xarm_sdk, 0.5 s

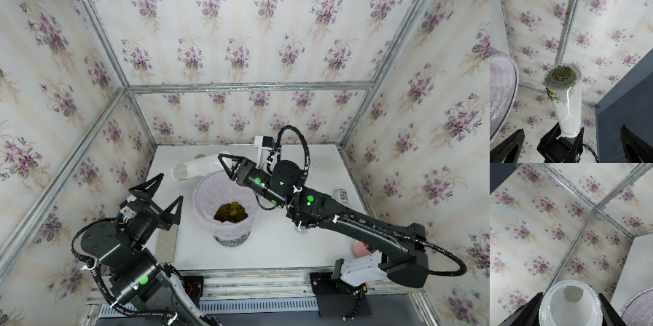R 236 93 461, 62 78 7, 48 -32 -82, 49. L 164 247 426, 92 -38 0, 13 31 94, 92. Camera -127 53 878, 64 -2 -77, -2 -100 0
right.set_servo_cartesian([235.9, 92.7, 461.4, -85.2, -35.1, -41.4])
right.set_gripper_position(451)
left.set_servo_cartesian([164.5, 247.0, 426.1, 89.8, 19.7, 67.5])
left.set_gripper_position(842)

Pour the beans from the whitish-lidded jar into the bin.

right.set_servo_cartesian([235.1, 92.2, 466.3, -84.0, -34.6, -42.1])
right.set_gripper_position(289)
left.set_servo_cartesian([164.5, 247.0, 423.1, 90.2, 20.6, 67.5])
left.set_gripper_position(848)
